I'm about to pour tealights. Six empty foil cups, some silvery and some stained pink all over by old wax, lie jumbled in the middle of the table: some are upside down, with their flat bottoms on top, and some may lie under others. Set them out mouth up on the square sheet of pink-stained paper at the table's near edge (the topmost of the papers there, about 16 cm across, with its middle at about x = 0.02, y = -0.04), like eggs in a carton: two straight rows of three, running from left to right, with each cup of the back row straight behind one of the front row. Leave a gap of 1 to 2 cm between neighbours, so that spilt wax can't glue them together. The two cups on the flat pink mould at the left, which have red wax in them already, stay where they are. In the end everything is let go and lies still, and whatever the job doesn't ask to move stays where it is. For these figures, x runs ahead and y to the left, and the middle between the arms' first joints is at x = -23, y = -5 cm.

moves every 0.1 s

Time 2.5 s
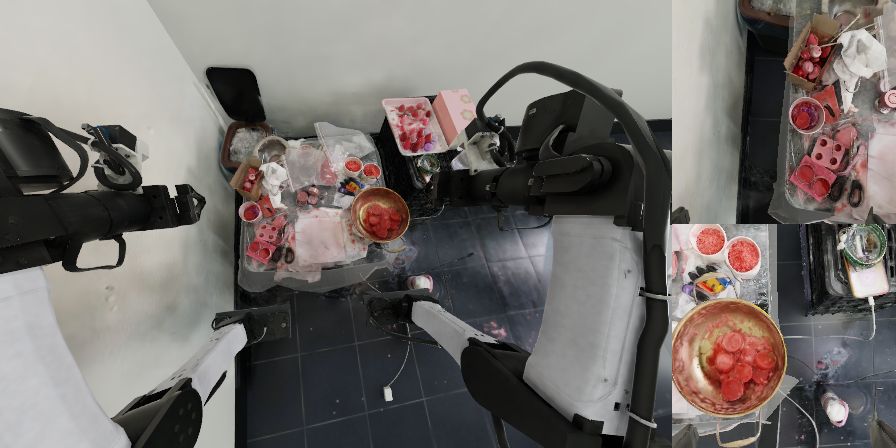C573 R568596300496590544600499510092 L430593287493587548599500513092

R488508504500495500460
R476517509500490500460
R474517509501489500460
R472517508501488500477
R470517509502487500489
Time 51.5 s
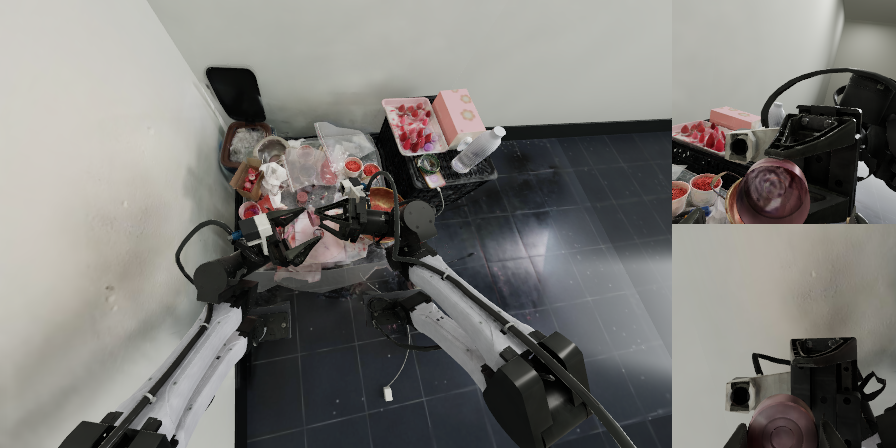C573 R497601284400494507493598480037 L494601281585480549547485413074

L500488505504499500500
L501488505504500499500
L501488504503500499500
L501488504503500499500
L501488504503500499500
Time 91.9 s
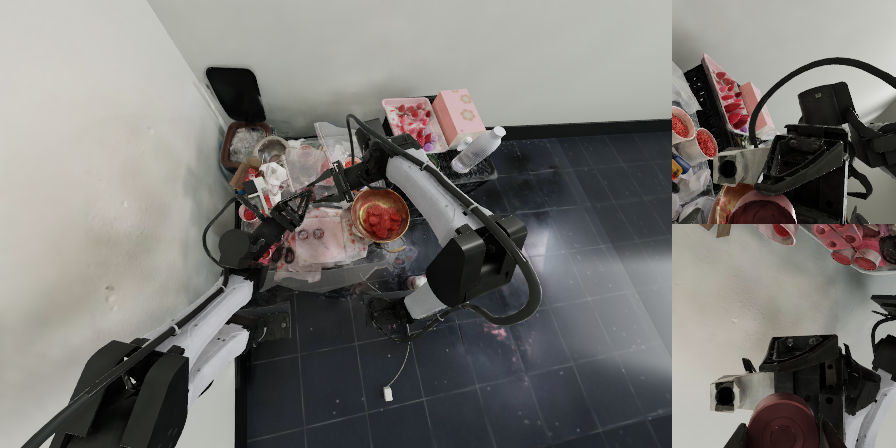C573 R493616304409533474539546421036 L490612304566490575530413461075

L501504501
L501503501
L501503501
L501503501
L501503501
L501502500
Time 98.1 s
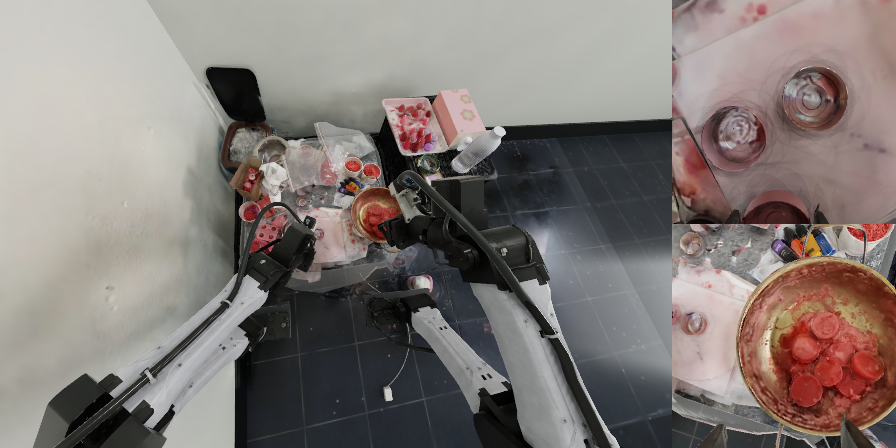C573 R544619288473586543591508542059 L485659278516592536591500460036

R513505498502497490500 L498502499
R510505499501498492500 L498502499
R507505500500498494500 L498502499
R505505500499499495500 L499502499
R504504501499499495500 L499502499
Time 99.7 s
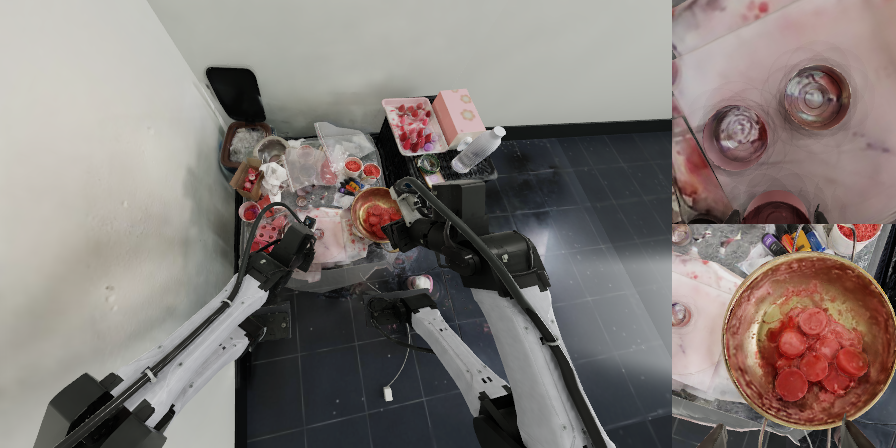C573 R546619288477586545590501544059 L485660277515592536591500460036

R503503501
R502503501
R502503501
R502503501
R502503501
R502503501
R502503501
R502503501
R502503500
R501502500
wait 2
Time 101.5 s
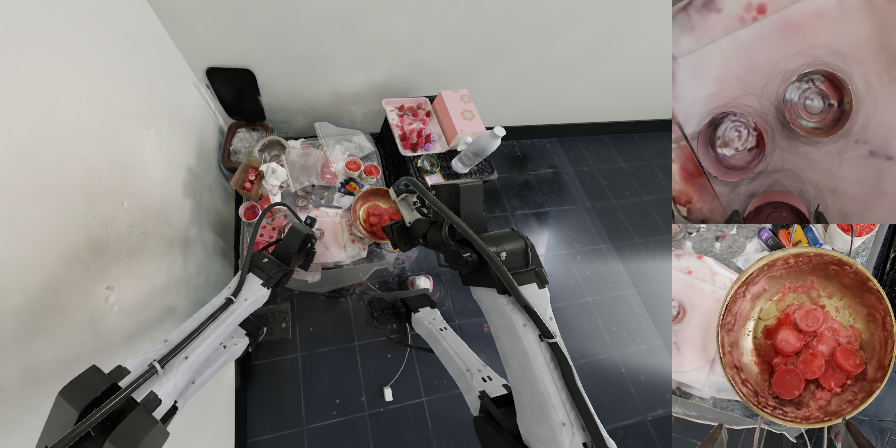C573 R546620288478587544590500544059 L485661278516592537591500460036

L498511497
L498508497
L498505497
L498504497
L498504497
L498504498
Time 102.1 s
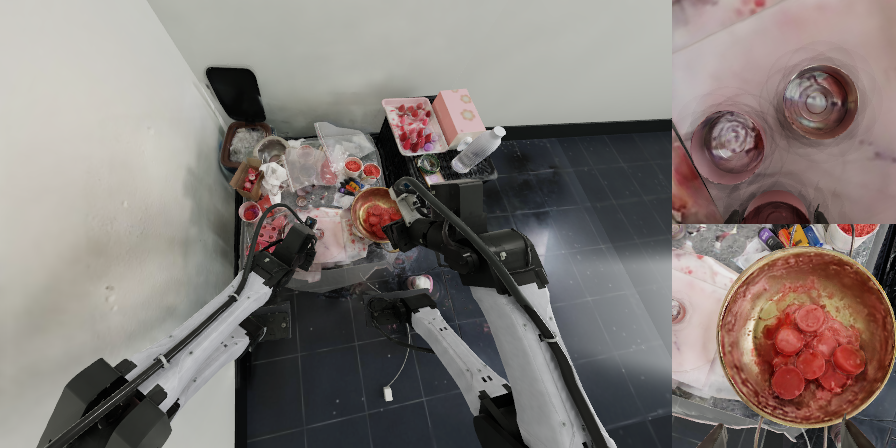C573 R546620288478587544590500544059 L485663278515592536591501460036

L498504497
L499503498
L499502499
L499502499
L499502499
L499502499
L500502499
L500502499
L500502499
L499502499
L499502499
L499502498
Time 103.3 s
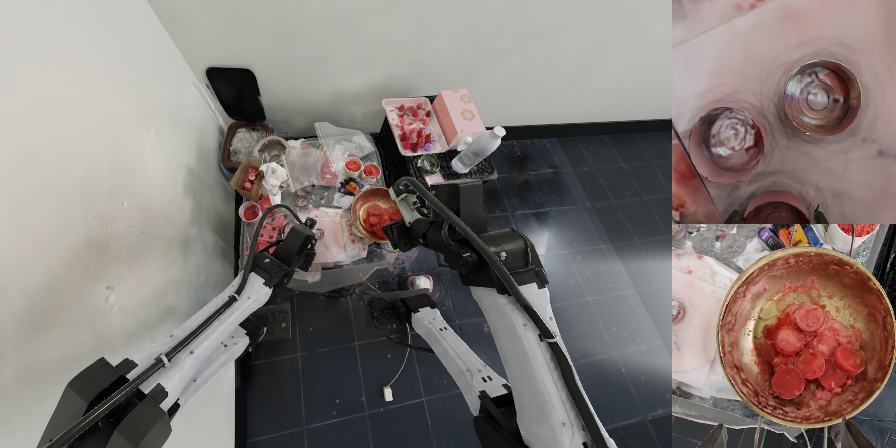C573 R546620288478587544590500544059 L485663278515592536591501460036

L500502499
hold
hold
L499501499
L499501499
L499501499
L499501499
L500501499
L500501499
hold
L500501499500500500514
L500501499500500500508
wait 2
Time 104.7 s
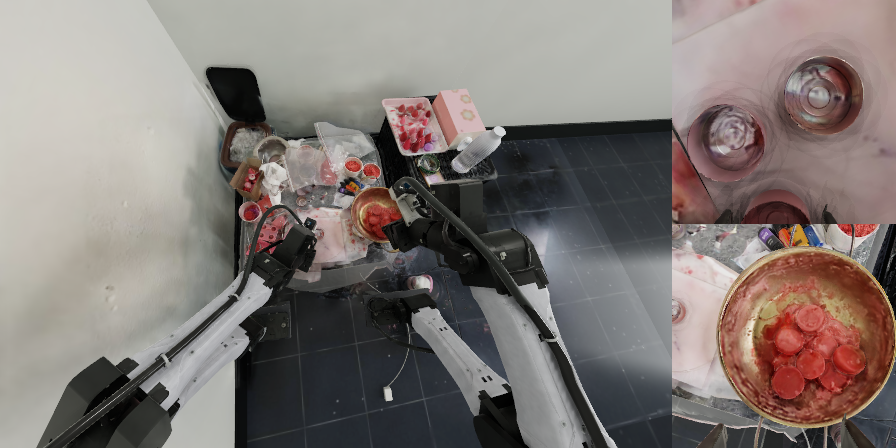C573 R546620288478587544590500544059 L485664278515592536591501460044

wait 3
L502489503504500497500
L504477506508500495500
L506465509513500492500
L507459510515500490500
L501469519510498494516
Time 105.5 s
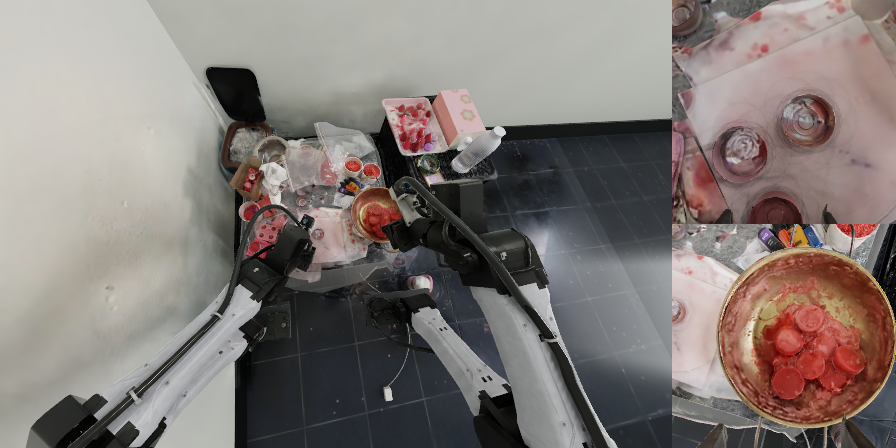C573 R546620288478587544590500544059 L486654280522586547591499460048

L495482527503496498516
L492490538500496500508
L494489546500496500500
L496489545501497499500
L497489546501498499500
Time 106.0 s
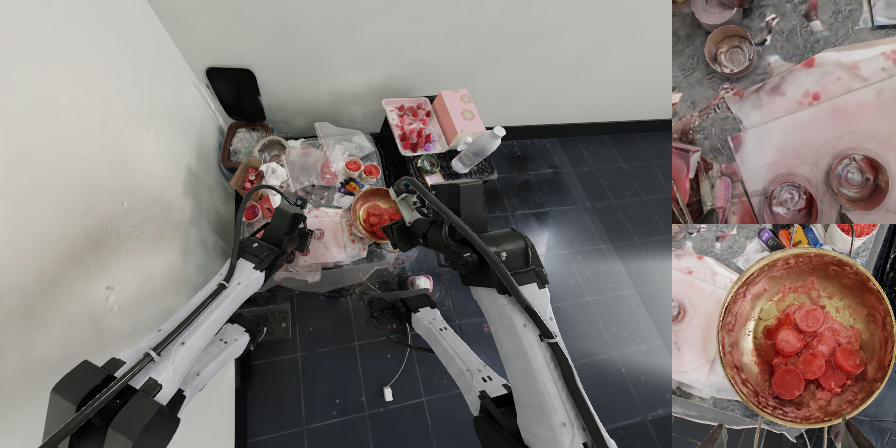C573 R546620288478587544590500544059 L481654292515587547595501468060

L496490547501498498500
L497491546501498498500
L499491536501499498500
L502494530501499498500
L503497527
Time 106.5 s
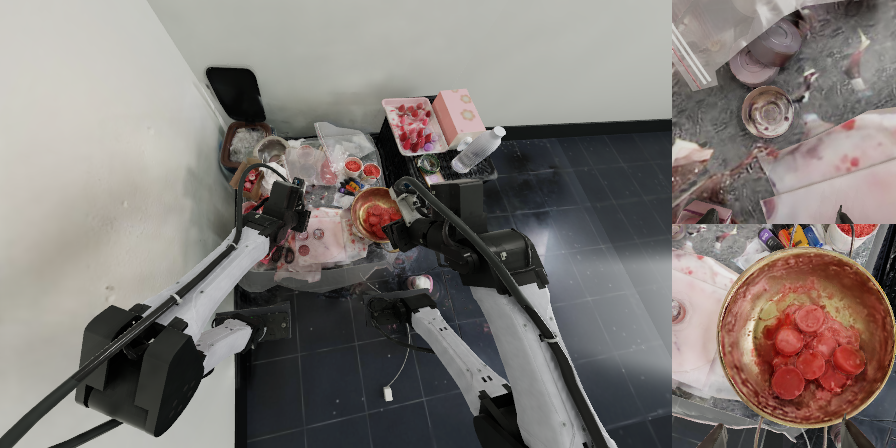C573 R546620288478587544590500544059 L478655307511588546596502473060

L503500525501499498500
L502499522
L503496521502499498500
L503494520502499498500
L503494519502499498500
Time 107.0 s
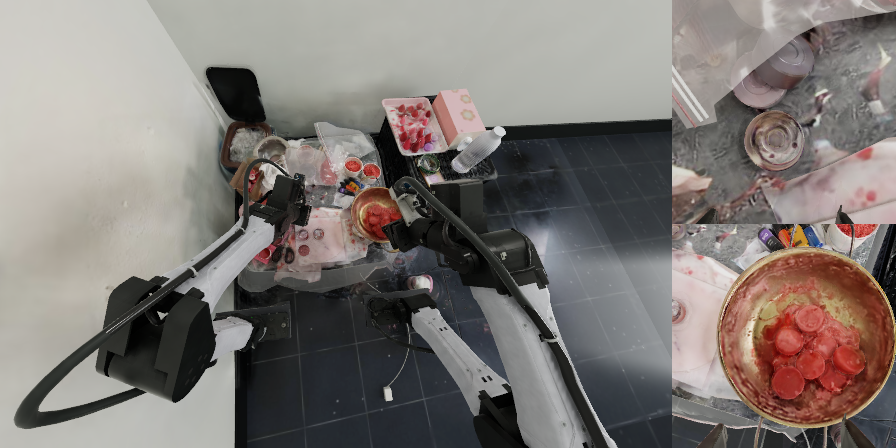C573 R546620288478587544590500544059 L478659311510589545597502474060

L502494518503499498500
L501495518503499498500
L502495517502499498500
L502493515
L502491513502499498500
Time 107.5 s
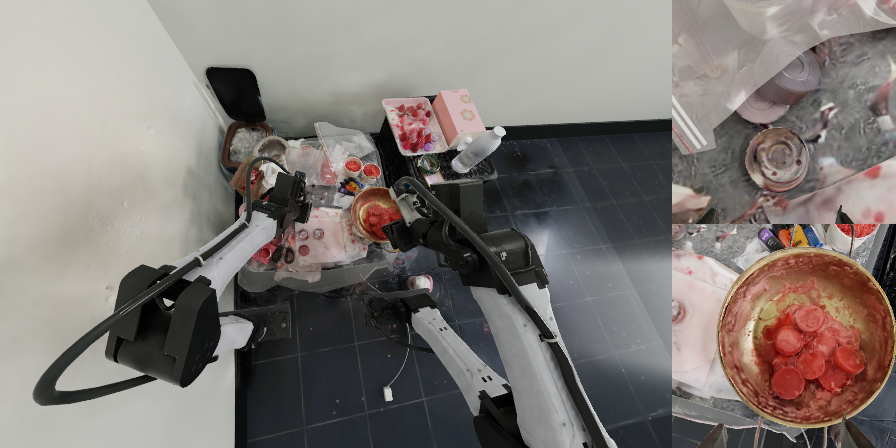C573 R546620288478587544590500544059 L478660314510589545597502475060

L502491512502499498500
L502492511502500498500
L502492510
L502492509
L502492509502500498500
L502492509502500498500
L502492509
L502492509
L502492509
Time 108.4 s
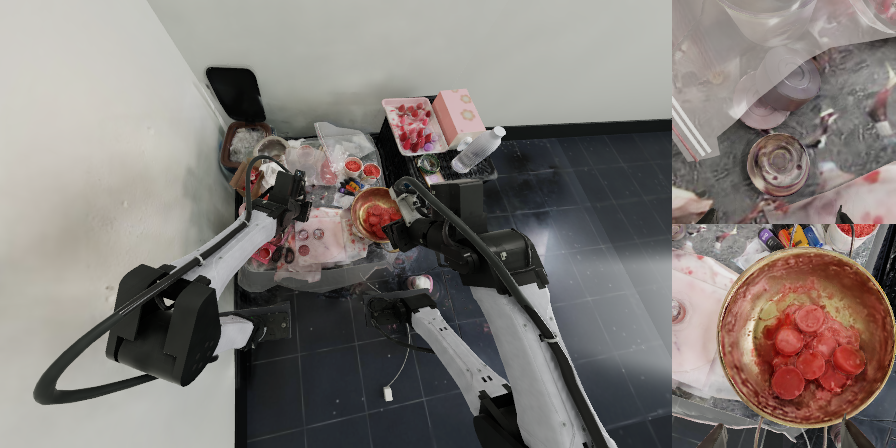C573 R546620288478587544590500544059 L478659315510588546597502475060

L502493508
L501496505
L501499502
hold
hold
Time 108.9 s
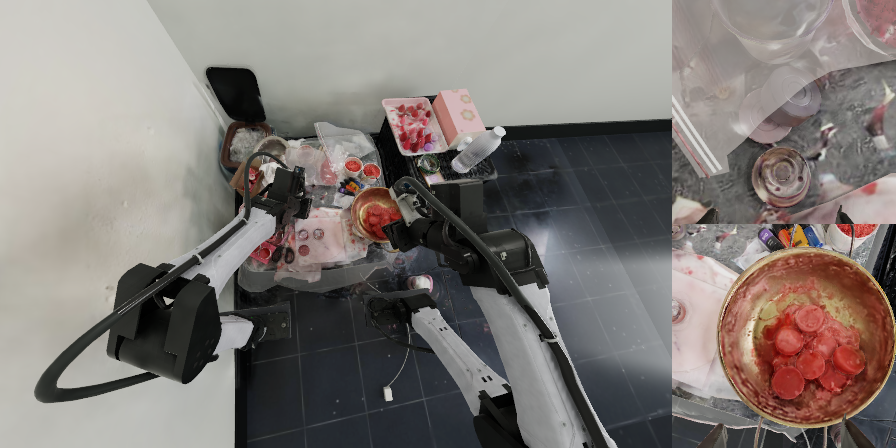C573 R546620288478587544590500544059 L478658317510588547597502476060

hold
hold
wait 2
L500505503
L501510506
L501512508
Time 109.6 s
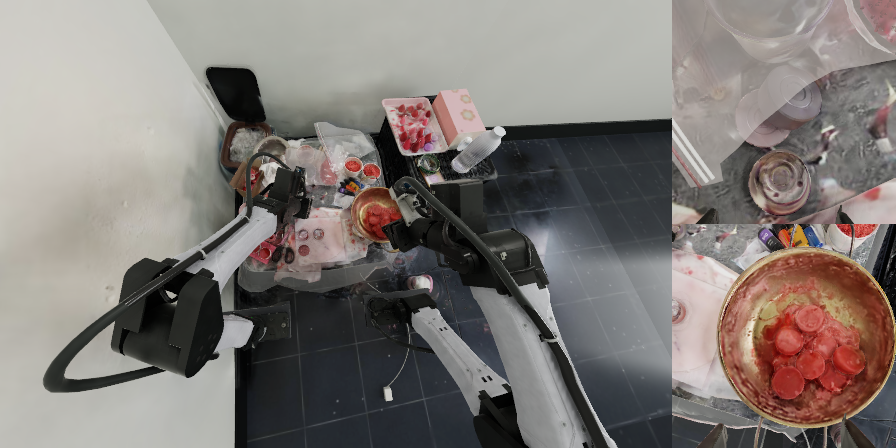C573 R546620288478587544590500544059 L478659317510588546597501475060

L502510507
L501504506
L502503506
L502504506
L502506507
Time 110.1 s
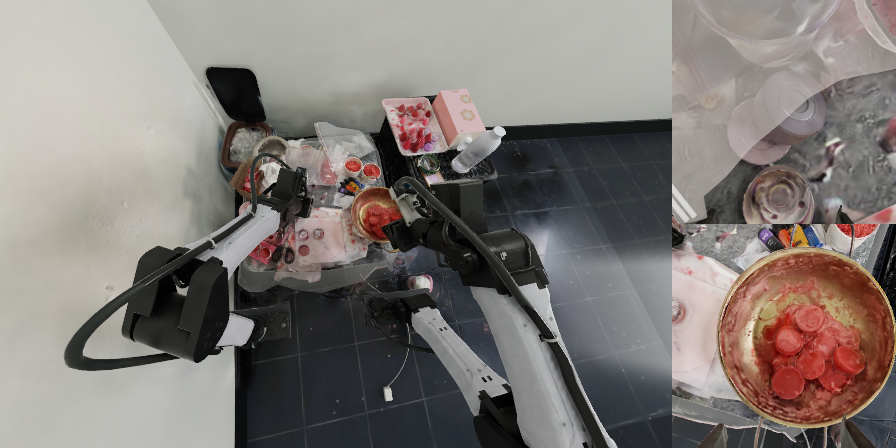C573 R546620288478587544590500544059 L479663319510588546597502475060

L501507506
L501505505
L501502504
L501500503
L501499503
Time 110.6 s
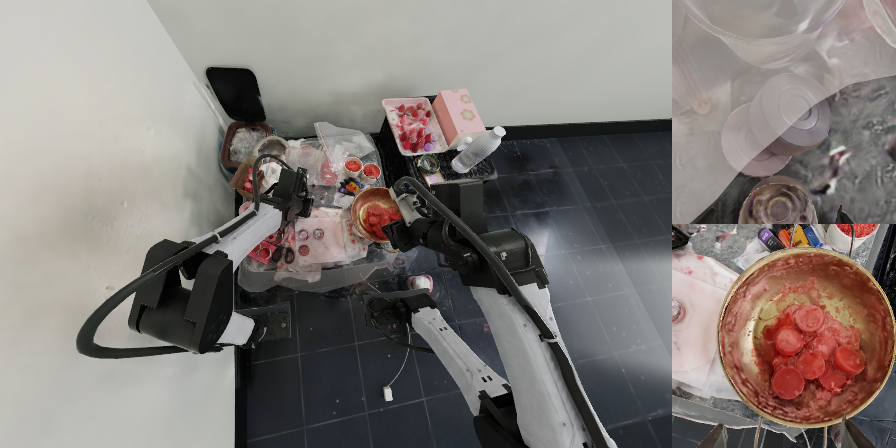C573 R546620288478587544590500544059 L479665320510588546597502475060

L501499502
L501499502
L501499502
L501499502
L501499502
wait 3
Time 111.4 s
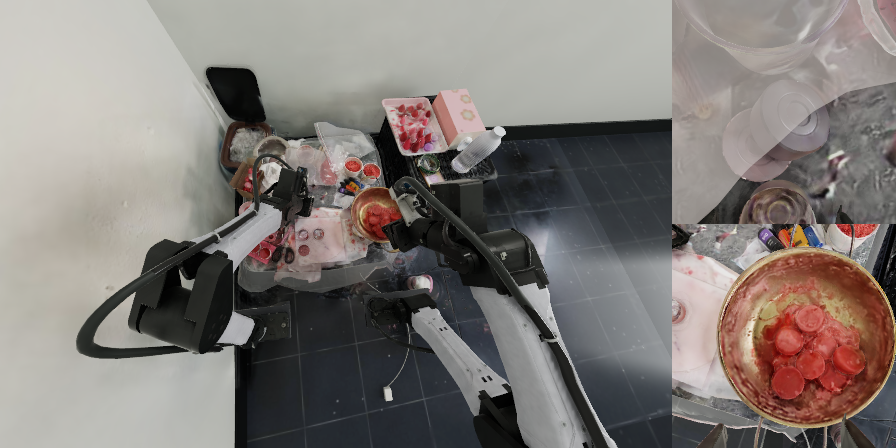C573 R546620288478587544590500544059 L479665321511588547597501475060

hold
L500501500500500500472
L500501500500500500472
L500501499499500500487
hold
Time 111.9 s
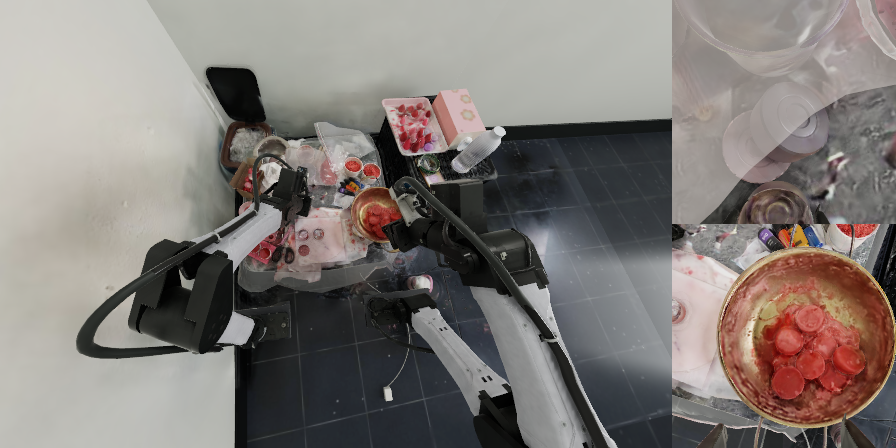C573 R546620288478587544590500544059 L479664321511588547597501475037

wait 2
L499487497501500499506
L499474495
L502462489502504499500
L506451488504509499500
L519455486506514498500
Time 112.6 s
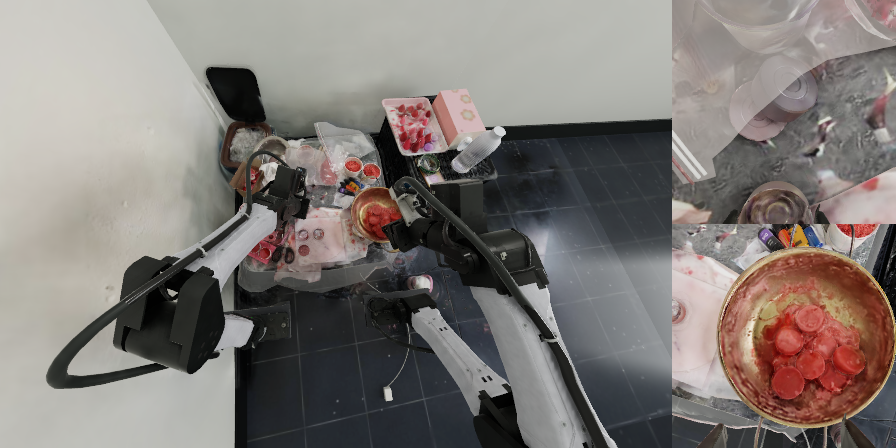C573 R546620288478587544590500544059 L479658316512590543596501472037

L530466481506518498500
L534478475503518499500
L536487469501519500500
L535492467500519500500
L534495465500519500500
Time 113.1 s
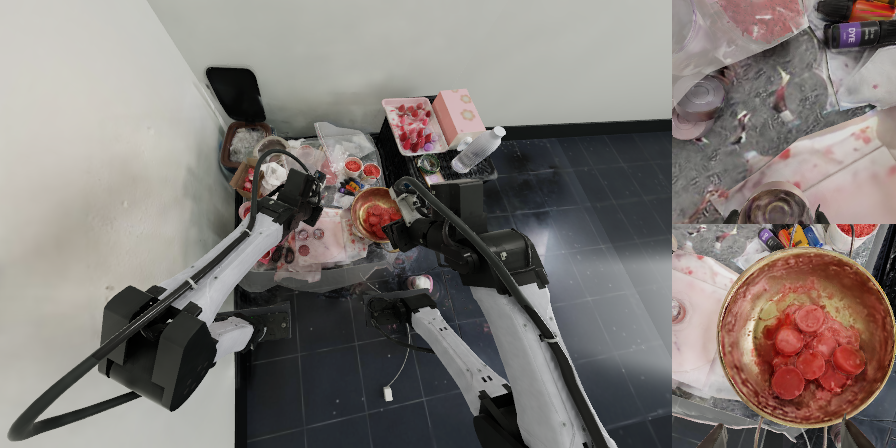C573 R546620288478587544590500544059 L492651309523588542587501451037

L533500462498519501500
L531503462498518501500
L527504465498516501500
L520503471498512501500
L513506478499510501500
